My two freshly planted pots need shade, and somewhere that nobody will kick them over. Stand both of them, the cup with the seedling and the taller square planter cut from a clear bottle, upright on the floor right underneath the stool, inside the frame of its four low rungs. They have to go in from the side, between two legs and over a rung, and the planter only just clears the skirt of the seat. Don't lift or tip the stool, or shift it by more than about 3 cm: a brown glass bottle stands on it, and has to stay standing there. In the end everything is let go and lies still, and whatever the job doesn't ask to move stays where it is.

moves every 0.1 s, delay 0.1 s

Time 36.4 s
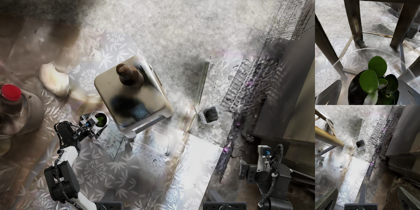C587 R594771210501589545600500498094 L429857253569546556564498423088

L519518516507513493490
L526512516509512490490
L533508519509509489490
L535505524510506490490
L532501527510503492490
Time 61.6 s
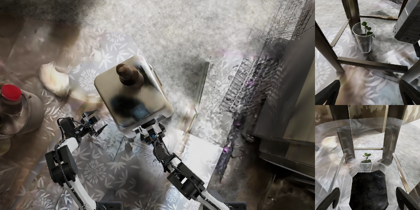C587 R488866247455528585588500547088 L425879253569550552561500421093

R493510517506498503490
R491511521503498501490
R489512525500498499490
R489517524496498497490
R491523521492498494490
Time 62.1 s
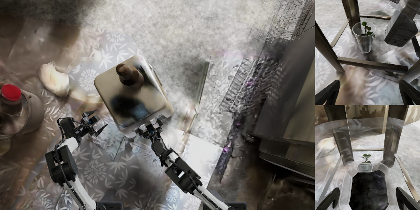C587 R485871254456526586589501546088 L425879253569550552561500421093

R494530515489498492490
R497536511487498491490
R499538506487497492490
R501537503488498493490
R502532501490498495490
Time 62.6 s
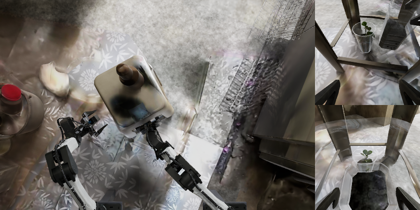C587 R481879259457537582588499547088 L425879253569550552561500421093

R503526501493498497490
R503520502496499499490
R502515503
R501512504
R501510505
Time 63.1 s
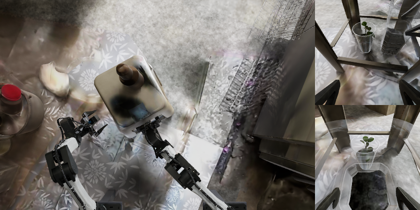C587 R481887258458545579588499548088 L425879253569550552561500421093

R501510504
R502510504
R502508504
R502506504
R502503504
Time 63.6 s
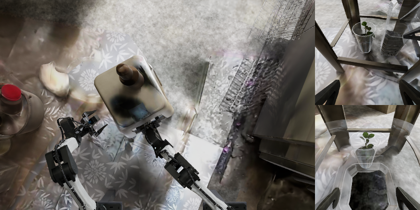C587 R482890258458545579588499548088 L425879253569550552561500421093

R501501504
R501501504
R501501504
R501501504
R501501502
R501502501
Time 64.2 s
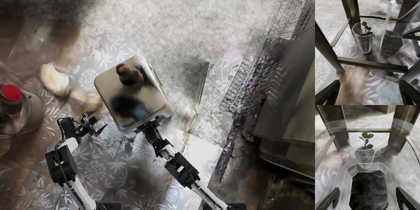C587 R482890259458545579588499548088 L425879253569550552561500421093

hold
hold
hold
hold
hold
R499499499500499500514
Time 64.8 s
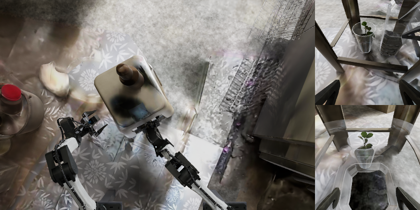C587 R482891259457545579588500548088 L425879253569550552561500421093

R500499499500499500506
R500499499500500500505
R505514493495500495500
R508524489492499493500
R509525490492499492500
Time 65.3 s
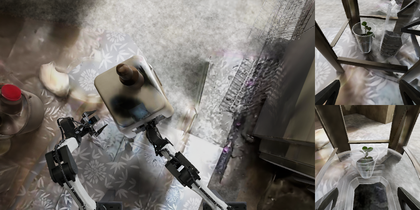C587 R480884263455536582588502547093 L425879253569550552561500421093

R510522489492499492500
R509518488492499492500
R513512482492499492500
R514501478493500493500
R513490477495500495500
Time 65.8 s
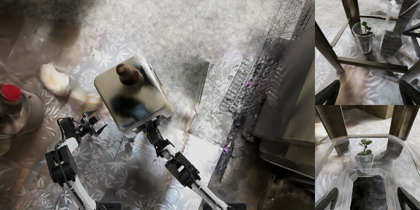C587 R484888258457542580588500547093 L425879253569550552561500421093

R512483479497500497500
R513488474
R515495470
R518499464
R519498462500501500500
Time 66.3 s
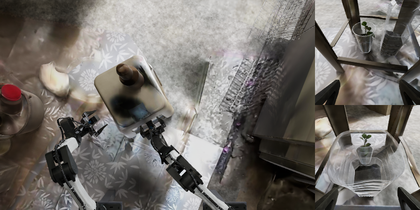C587 R488884250456545578587500549093 L425879253569550552561500421093

R516493470
R513488477503503502500
R511486483503503502500
R511488484503503501500
R510491486502503500500
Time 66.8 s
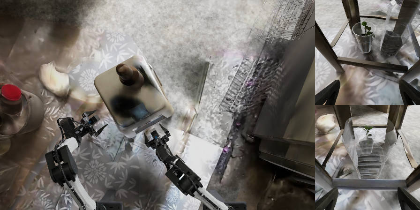C587 R494883237455544578587500550093 L425879253569550552561500421093

R509493488
R509495490
R509496491
R509497490
R508498489
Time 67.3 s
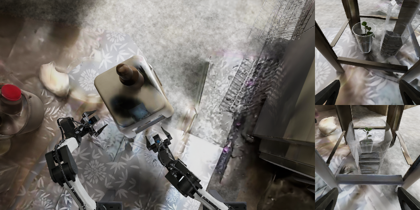C587 R496881234455542579587501549093 L425879253569550552561500421093

R508499489
R507499492
R507499495
R506499497
R505500497
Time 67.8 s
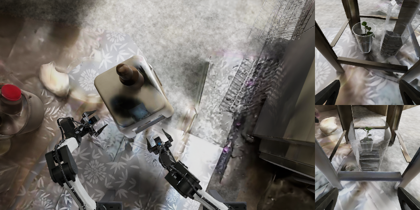C587 R497881232455542579587501549093 L425879253569550552561500421093

R505500497
R505501497499502498500
R505501497
R504503498
R503504498
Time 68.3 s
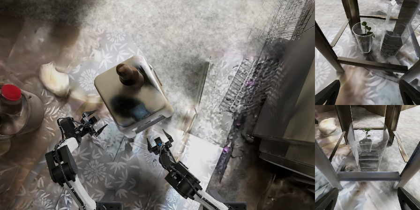C587 R498880231456542580588500548093 L425879253569550552561500421093

R501503499
R501503499
R501503499
R501503499
R501503499
R501503499
R500502499
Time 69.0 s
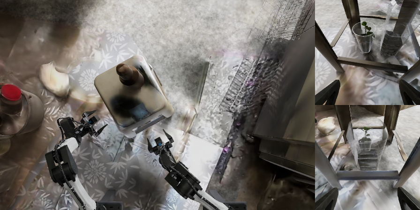C587 R498880231457543580588500548093 L425879253569550552561500421093

hold
hold
hold
hold
hold
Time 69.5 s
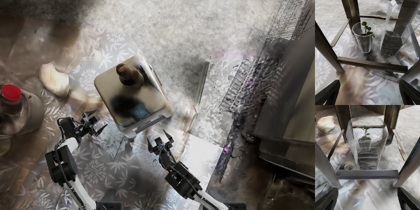C587 R498881231457543579588500548093 L425879253569550552561500421093

hold
hold
hold
hold
hold
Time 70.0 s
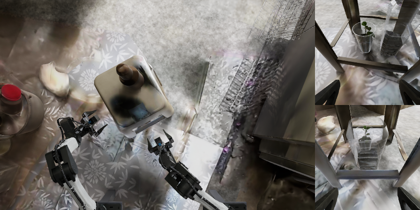C587 R498881231457543579588500548093 L425879253569550552561500421093

hold
hold
hold
hold
hold
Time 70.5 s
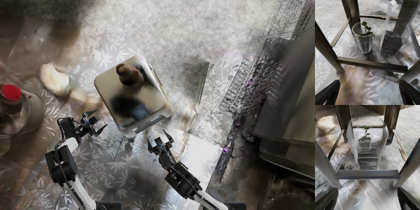C587 R498881231457543579588500548093 L425879253569550552561500421093

done
